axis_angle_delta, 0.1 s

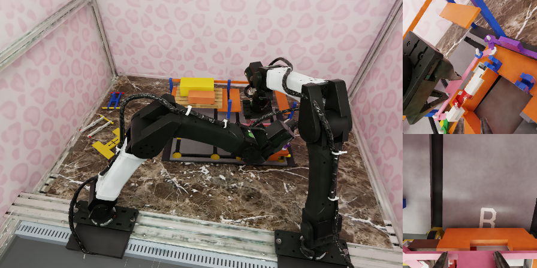R 418 -131 86, 21 4 -98, 17 -99 0, 41. L 314 -158 128, 85 -18 -50, -49 -64 -59, 16. Camera -278 -32 746, 67 10 -74, 15 -99 0

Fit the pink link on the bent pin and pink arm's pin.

right position: 0.1 -0.4 1.1; rotation: 0.43 -0.63 -0.65 1.0; gripper: 4.3
left position: 0.0 0.0 0.0; gripper: 1.6
